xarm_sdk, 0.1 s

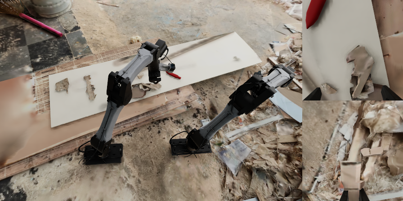R 231 -612 77, 9 -4 -100, -14 -99 2, 16. L 401 -70 99, 11 -10 -99, -99 1 -11, 84. Camera -180 -20 891, 47 -2 -88, -6 -100 -1
right.set_servo_cartesian([230.5, -612.4, 76.5, 178.7, -5.5, -7.7])
right.set_gripper_position(141)
left.set_servo_cartesian([401.2, -70.2, 98.8, -173.7, -5.6, -91.3])
left.set_gripper_position(752)

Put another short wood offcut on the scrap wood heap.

right.set_servo_cartesian([215.2, -635.1, 54.4, 180.9, -4.6, -8.1])
right.set_gripper_position(94)
left.set_servo_cartesian([398.4, -68.2, 97.9, -174.2, -4.9, -91.8])
left.set_gripper_position(754)
